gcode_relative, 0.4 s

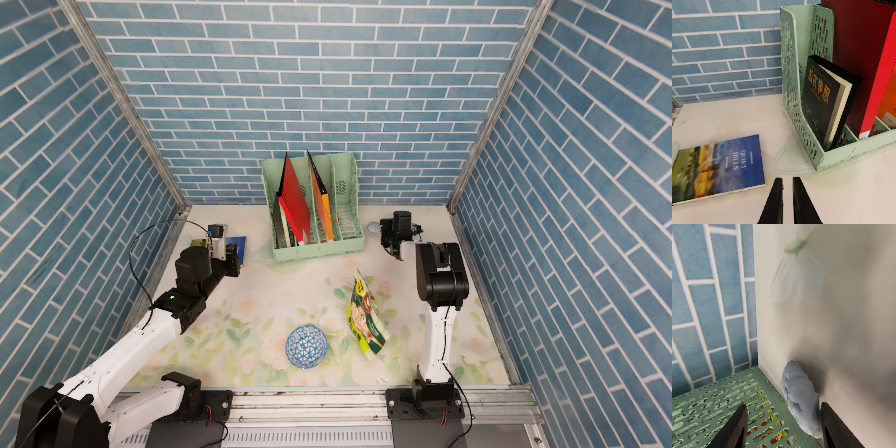R 576 -262 55, 83 14 -55, -54 -9 -84, 50. L 358 223 226, 92 -13 -36, -14 -99 0, 8. Camera -119 -56 899, 64 -2 -77, -1 -100 2

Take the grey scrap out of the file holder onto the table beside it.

T1 G91 G1 X0.0 Y0.0 Z0.6 A0.0 B0.0 C0.0 S74.8
T2 G91 G1 X0.0 Y0.0 Z0.0 A0.0 B0.0 C0.0 S8.6
